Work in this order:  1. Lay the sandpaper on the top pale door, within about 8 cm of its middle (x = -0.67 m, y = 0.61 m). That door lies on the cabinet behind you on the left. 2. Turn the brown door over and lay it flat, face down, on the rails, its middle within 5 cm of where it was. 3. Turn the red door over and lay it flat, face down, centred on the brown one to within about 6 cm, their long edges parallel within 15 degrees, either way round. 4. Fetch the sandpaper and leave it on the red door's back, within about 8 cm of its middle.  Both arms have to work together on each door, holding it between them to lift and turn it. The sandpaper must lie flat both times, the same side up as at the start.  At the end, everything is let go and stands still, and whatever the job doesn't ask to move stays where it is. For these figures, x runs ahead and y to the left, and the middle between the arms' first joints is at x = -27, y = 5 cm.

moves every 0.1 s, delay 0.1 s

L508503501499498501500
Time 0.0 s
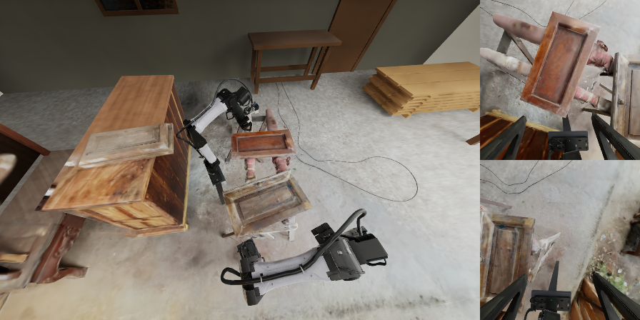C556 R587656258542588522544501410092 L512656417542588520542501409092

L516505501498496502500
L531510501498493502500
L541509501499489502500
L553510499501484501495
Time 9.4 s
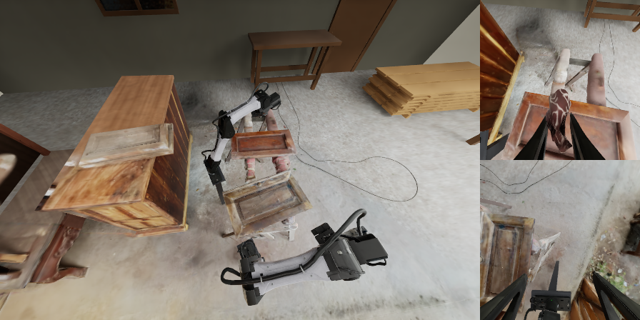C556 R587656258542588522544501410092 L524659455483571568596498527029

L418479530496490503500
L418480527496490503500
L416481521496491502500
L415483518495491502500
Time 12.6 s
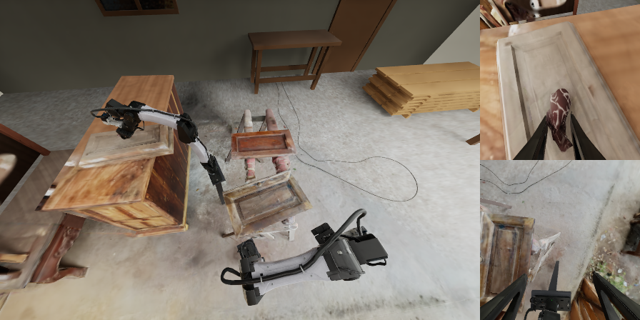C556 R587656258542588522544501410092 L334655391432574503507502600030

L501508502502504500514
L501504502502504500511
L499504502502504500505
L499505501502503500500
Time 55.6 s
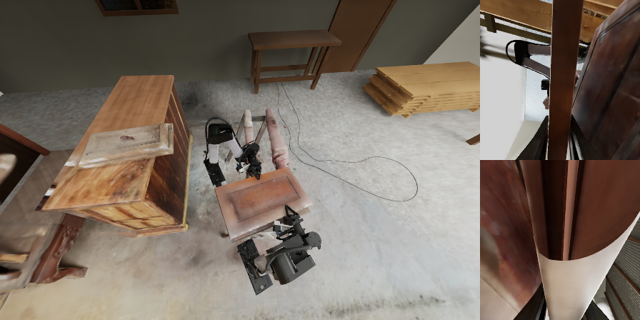C556 R561696302469501595511401504029 L526692338515501401478598498027

R498520491501507488500 L505528499509493476500
R498519493499506493500 L504523500507494481500
R501518498499504495500 L505519503506495482500
R504517501500503496500 L505517504504496483500
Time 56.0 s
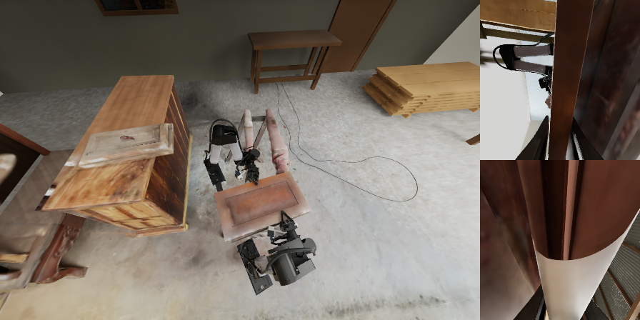C556 R558704298475503597499400503029 L525703335518506402487599503027

R505517503 L505515505503497485500
R504517503499501503500 L503514505502498489500
R504512503498501506514 L503512504502498492490
R504507503498501506512 L504511504502497494490
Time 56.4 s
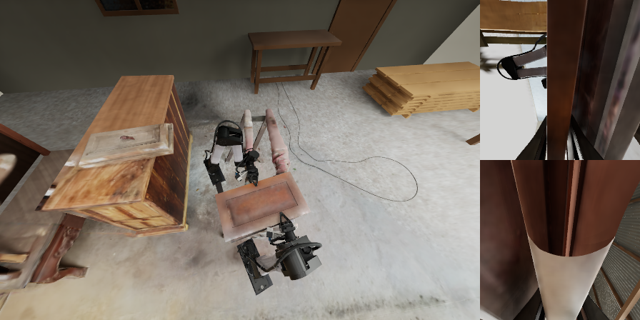C556 R558708297476503597491400500031 L525706335518505402497600504027

R504504503498502506507 L504511504502496496490
R506508504496503508500 L505511504502496496490
R506508504496503509500 L505511504502496497490
R506507504496503508500 L505511504502496497490
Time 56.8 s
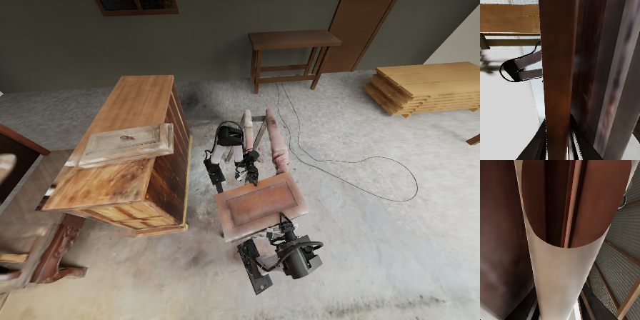C556 R557708297474502597489401499040 L525706335518504402499600504026

R516507497496508508500 L505511504503496497490
R526507490497513508500 L505511504503496497490
R537509480497519508500 L505510504503496495490
R544512472497523510500 L505510504502496495490
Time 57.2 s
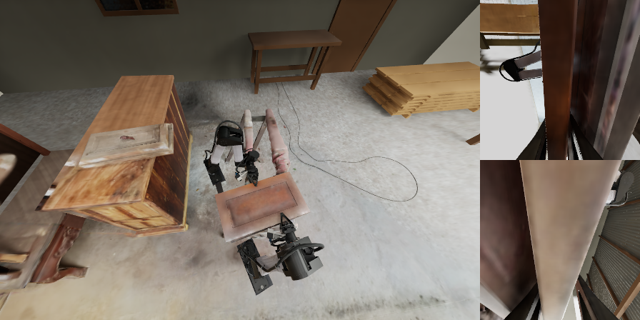C556 R560708295479502598489401499041 L525706335517505402498600504026

R546506470497524511500 L505510504502496495514
R547501471497523510500 L505511504502496496514
R552493473498522508500 L505511511503492496510
R558484474498522502500 L506514518504488497500
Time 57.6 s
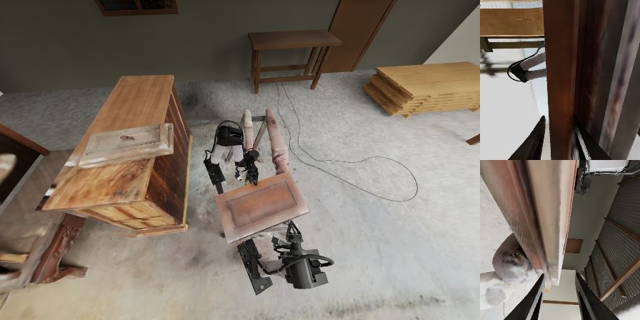C556 R572709285500502600494400502041 L525704336516503401501600503037

R556483476498520502500 L506516533504480497500
R550485478499518505500 L505517548504474497500
R540488483500515506500 L506516556504471498500
R500500500500500500500 L500500500500500500500
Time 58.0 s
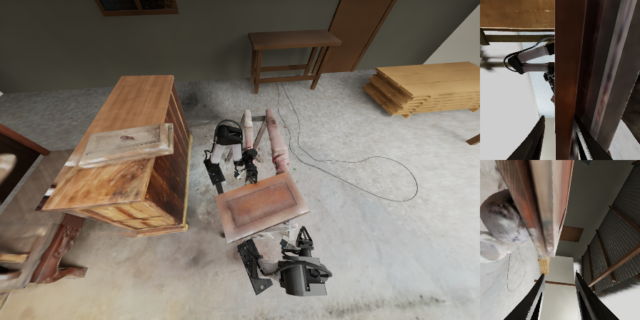C556 R584705278516503599489401505041 L525705339522504403497600503038

R500500500500500500500 L500500500500500500500
L501498487501503497500
R508498498500502503500 L499501495501500494500
R508498499500502505500 L498501495502500492500
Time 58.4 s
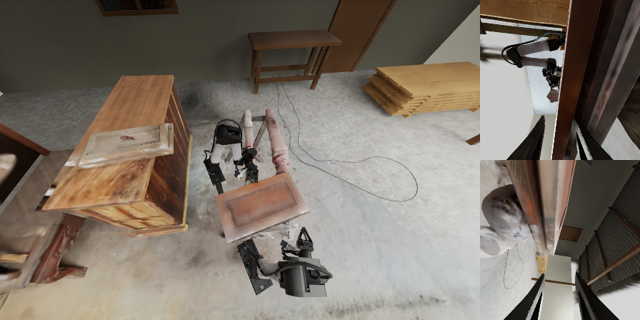C556 R583705277516503599485401505041 L526705340525504403489599502039

R508497500500502504500 L497502498502500493500
R509497500500502503500 L497502499502500492500
R509497499500503503500 L497502499502500492500
R509497499500503504500 L497502499502500492500
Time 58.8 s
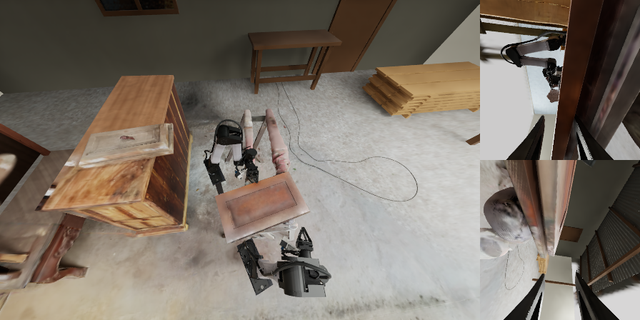C556 R583705278516503599485401505041 L526705340525504403489599502039

R509498499501503504500 L497502499502501492500
R507499500500502504500 L497503499502501492500
R504504500501502507500 L497502499502501492500
R502504500500501504500 L497502499502501492500
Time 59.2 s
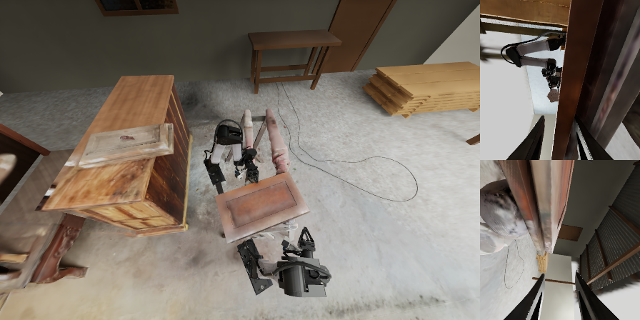C556 R585704277517503598486401505041 L526705340525504403489599502039

R500503499 L497502499502501492500
R499503500 L497502499502501492500
R500500500500500497500 L497502499502501492500
R500499500500500497500 L497502499502501492500
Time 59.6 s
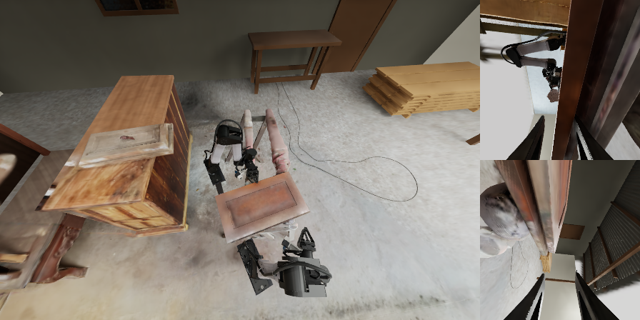C556 R586705277518503598490401505041 L526705340525504403489599502039

R499502500 L497502499502501492500
R498502500 L497502499502501492500
R498502500 L497502499502501492500
R498502500 L496502502503500490500
R498501500 L496501505503499487500
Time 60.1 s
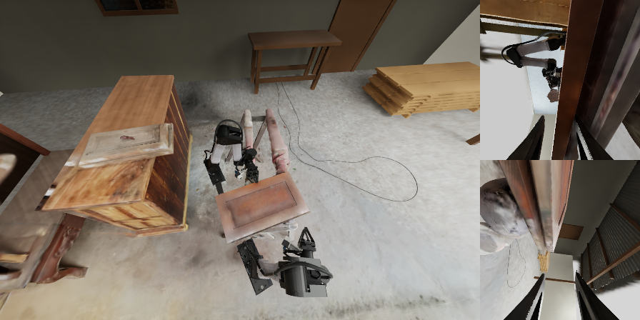C556 R586704277518503598488401505041 L526705340525504403490599502039

L496501508504498483500
L495502512504497483500
L494502516504496483500
L493503519503495483500
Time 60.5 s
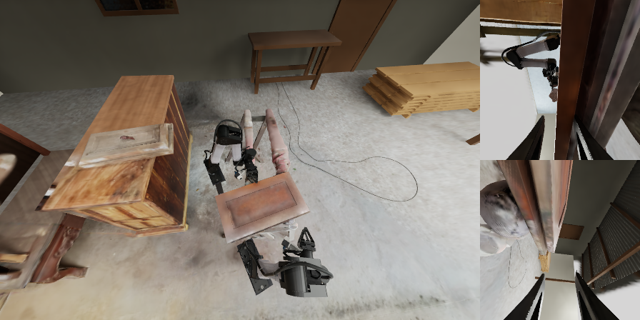C556 R585705277518503598489401505041 L526705340527505404495600503039

L493502522503495485500
L494503521502495489500
L493502518502496490500
L493503514502497491500
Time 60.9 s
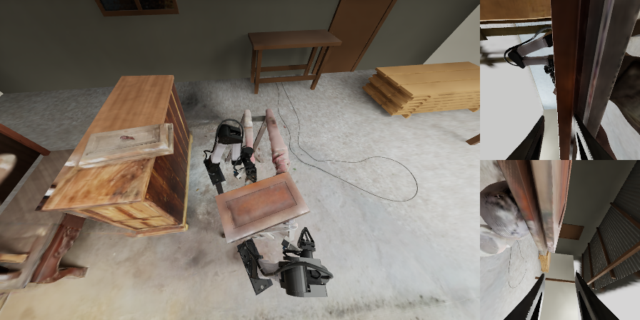C556 R585705277518503598489401505041 L526705344532503405505600505039

L492505514502497494500
L492504515502497494500
L492503516502496493500
L493501514502497491500
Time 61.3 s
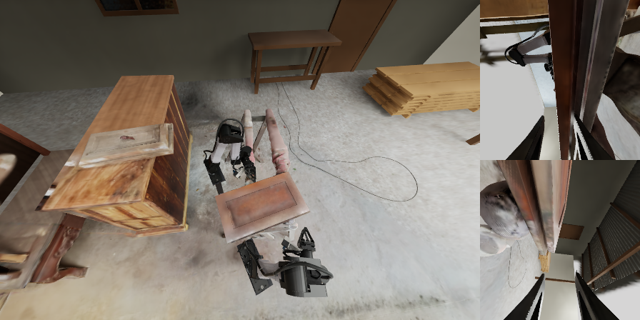C556 R585705277518503598489401505041 L525706347535503406504600505039

L493502511502498492500
L494504508502499495500
L494504507502499495500
L495502507502499494500
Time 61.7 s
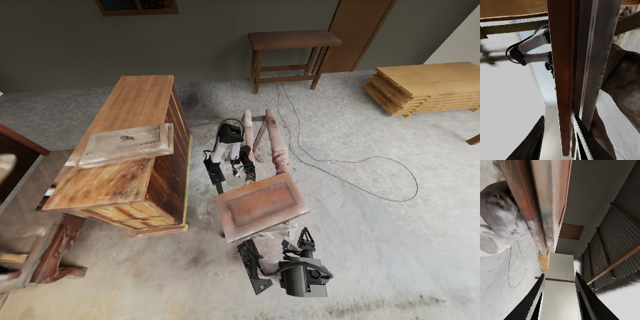C556 R585705277518503598489401505041 L524705348536502407506600505039

L495501507503499492500
L495502505502499494500
L497502503502500494500
L498501502501500496500
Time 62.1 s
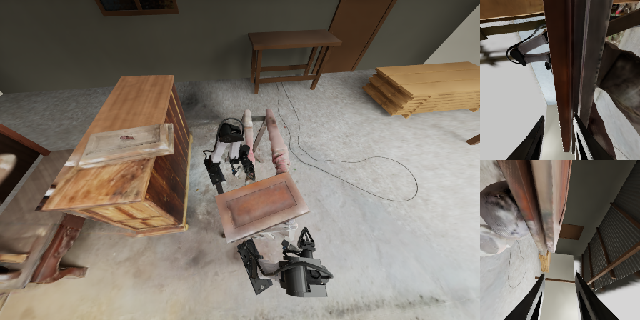C556 R585705277518503598489401505041 L523706350537502407509599506039

hold
hold
hold
hold
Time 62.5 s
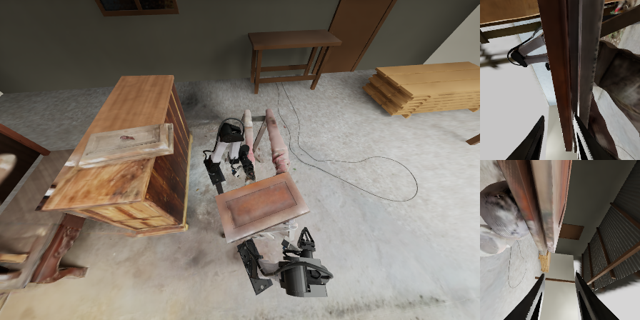C556 R585705277518503598489401505041 L523706350537502407512599507039

L503499507499497502500
L505497514498494505500
L508494526496489509500
L509491533495486512500
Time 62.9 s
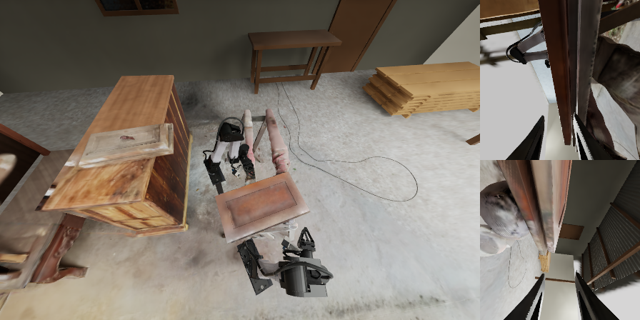C556 R585705277518503598489401505041 L524706353541502409509599506039

L510485545493481513500
L510480554492478512500
L507479565488474515500
L504478570484473518500
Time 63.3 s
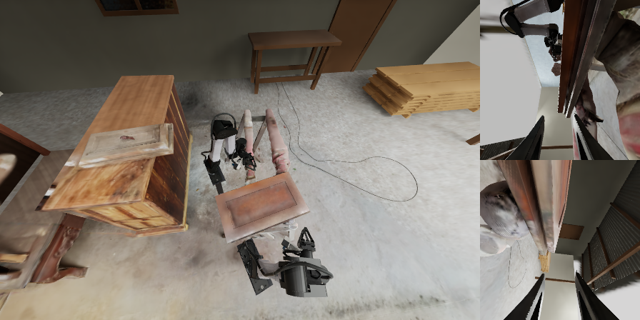C556 R585705277518503598489401505041 L527703370561503421494600499039

L498476573481472518500
L494473575481472515500
L489470576481472512505
L484468576480472511505
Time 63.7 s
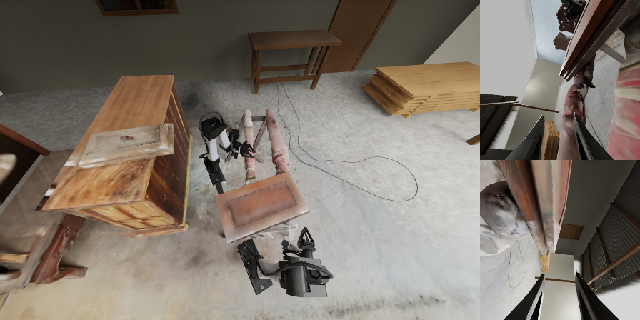C556 R585705277518503598489401505041 L525698395584503445479594474040

L476467573479472510505
L471464571480471507500
L465462568482471504500
L461464566479471504500
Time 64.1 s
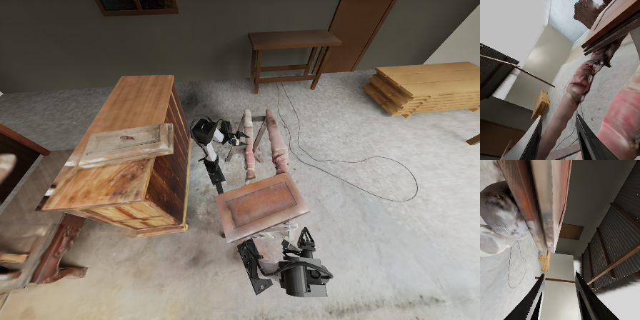C556 R585705277518503598489401505041 L514689422598504480485581443046

L456465562477470504500
L453462560480470502500
L449460555483469501505
L445461551481468500505
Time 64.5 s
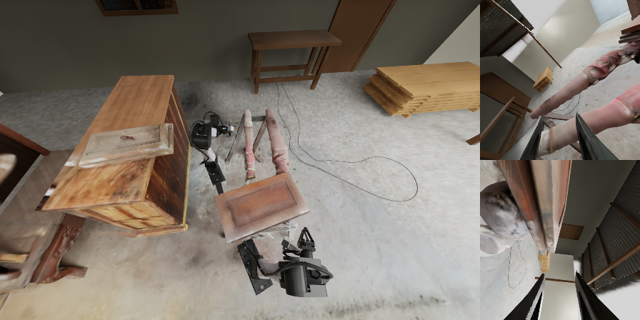C556 R585705277518503598489401505041 L500682439599506509503563422047

L441461545481467499500
L439460541483467499500
L436461535483467498500
L434461531484466498500
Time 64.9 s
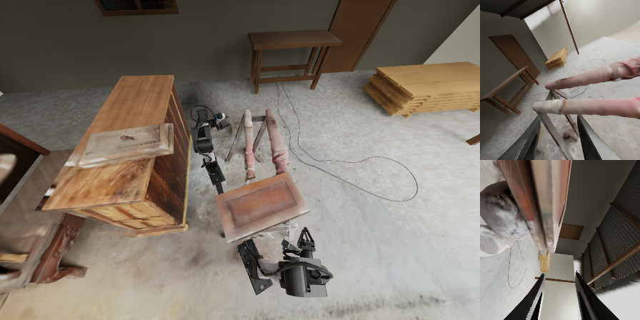C556 R585705277518503598489401505041 L479674453590511542534541415050

L432462524485466498505
L431462520486466498505
L430462513487465498500
L429463509487464497500
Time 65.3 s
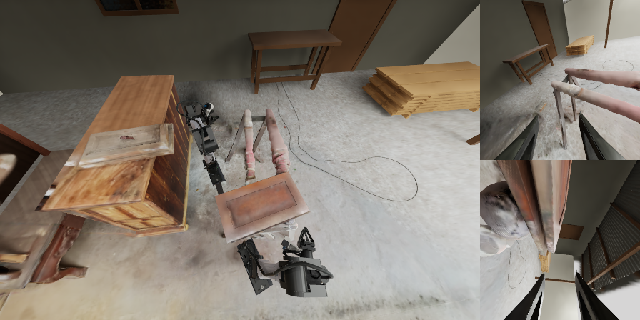C556 R585705277518503598489401505041 L456666460570520568565521427054

L429464502487464497500
L428464497487463497500
L428466492487463497505
L427469488487462496505
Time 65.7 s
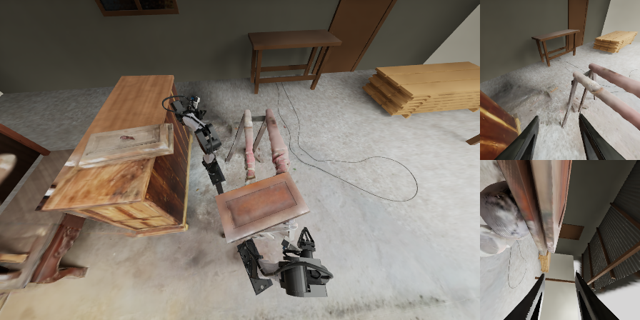C556 R585705277518503598489401505041 L433658460542531586589506455056

L427474483487462495500
L426476479487461495500
L427477473488461495500
L428477468488461496500
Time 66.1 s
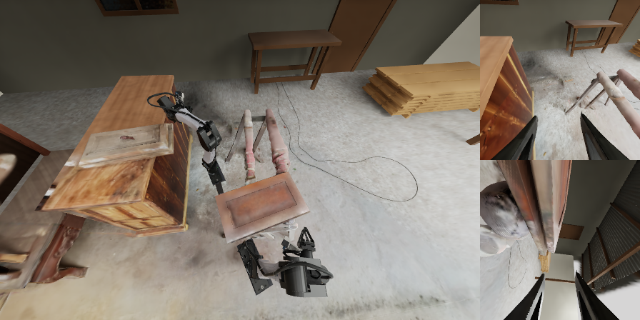C556 R585705277518503598489401505041 L410651454509543590600494492059

L429479462488460496500
L430480458489460496500
L432482453489460496500
L433483449490459496500
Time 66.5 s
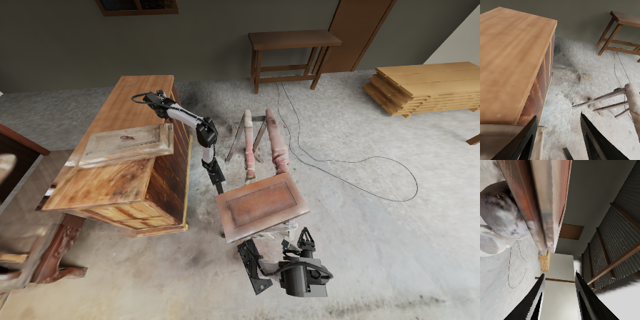C556 R585705277518503598489401505041 L387647442478556580594489533059

L435485444490459497500
L437485440490458497500
L441487437491458497500
L444487435492459498500
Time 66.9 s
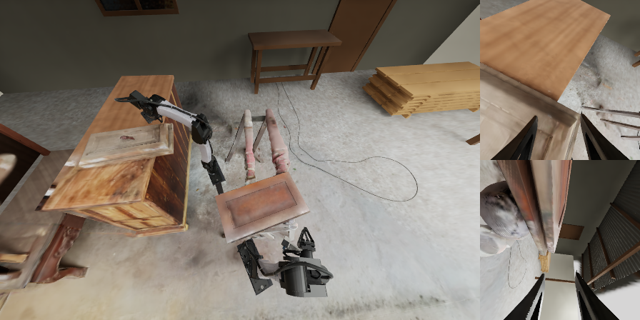C556 R585705277518503598489401505041 L366645425454567559572489569059

L451489436492461499500
L457490439493464500500
L465490445494468501500
L470490449495470502500
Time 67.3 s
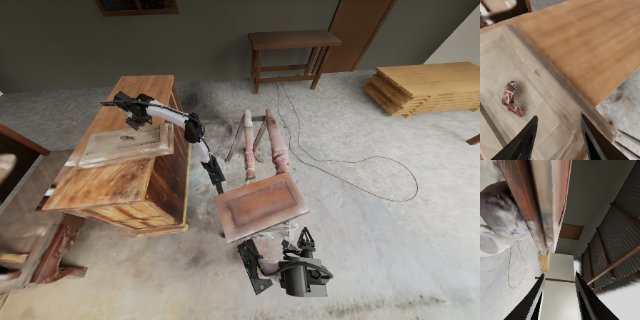C556 R585705277518503598489401505041 L350645406440573533541493591059

L476490456496475502500
L481490462496478502500
L486490470497482503500
L490490476497485503500
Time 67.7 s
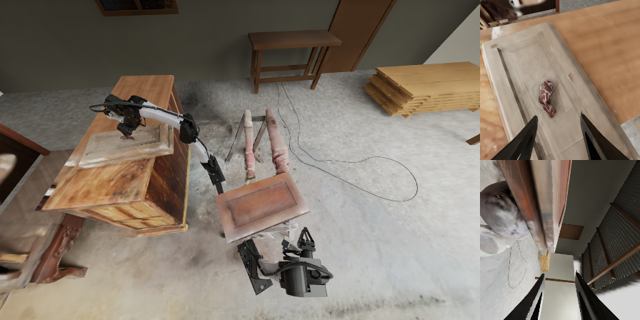C556 R585705277518503598489401505041 L342646394436575516520497598059

L495489484498490503500
L497488489499493503500
L499489492499495503500
L500489494499496503500
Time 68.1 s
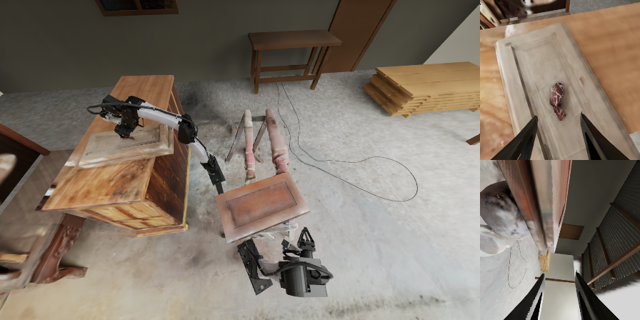C556 R585705277518503598489401505041 L340646390435575510513498599059

L500490495499496503500
L500490495499496503500
L500491496499497503500
L500493498
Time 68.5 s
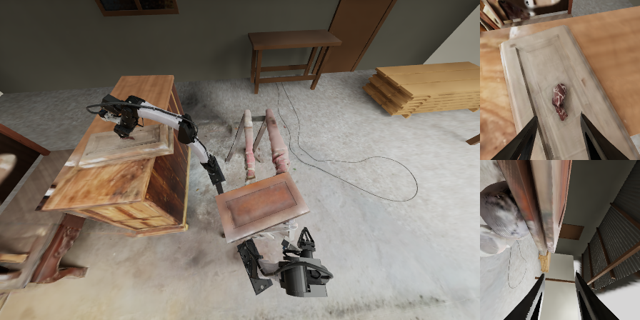C556 R585705277518503598489401505041 L340645389433574508510499599059

L501496499
L501497500
L501498501
L501498501
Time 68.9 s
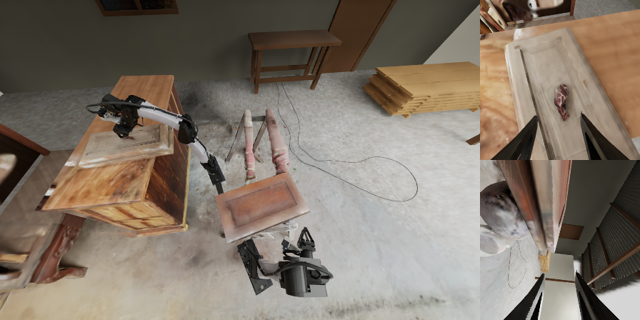C556 R585705277518503598489401505041 L340644389433574506509500600059

L501498501
L501498501
L501498501
L501498501
L501498501
L501498501
L501498501
L501499501
L499505502
L496512502500502500500
L495523502
L494531503500503497500
L494531504500503497500
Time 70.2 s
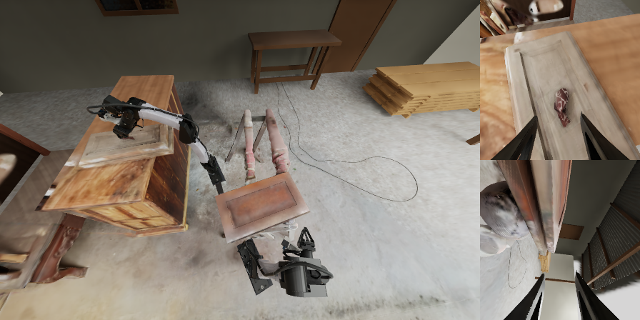C556 R585705277518503598489401505041 L337646389430571506509500600059

L495527504500503497500
L497520503500502498500
L498515503500502498500
L501510502500502498495
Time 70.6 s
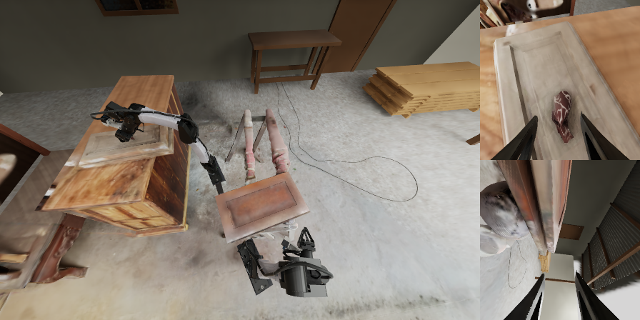C556 R585705277518503598489401505041 L335653389431572507509499600059

L502507502500502498495
L502507502500502498492
L502506502500502498492
L502507502500502498492
